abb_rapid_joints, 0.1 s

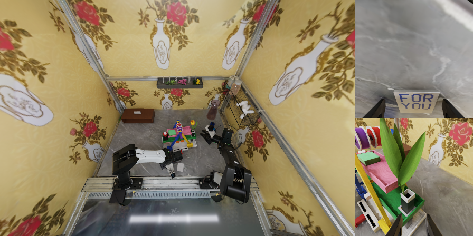R joints -17 68 32 2 -64 -34, 307 -245 196, 62 74 -24, 77 -63 5, 30. L joints -70 106 61 -46 -13 85, 144 32 18, 22 9 -97, -43 90 -1, 69. Camera -134 -53 893, 65 0 -76, 0 -100 -1
T_ROB_R: MoveAbsJ [-17.4,68.0,31.6,1.9,-63.9,-34.2], vmax, fine, tool0;
T_ROB_R: g_MoveTo 30.2;
T_ROB_L: MoveAbsJ [-69.6,105.9,60.9,-45.9,-13.1,85.0], vmax, fine, tool0;
T_ROB_L: g_MoveTo 69.5;

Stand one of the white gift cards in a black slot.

T_ROB_R: g_MoveTo 30.1;
T_ROB_L: MoveAbsJ [-68.8,105.9,59.9,-45.0,-12.9,85.3], vmax, fine, tool0;
T_ROB_L: g_MoveTo 69.6;
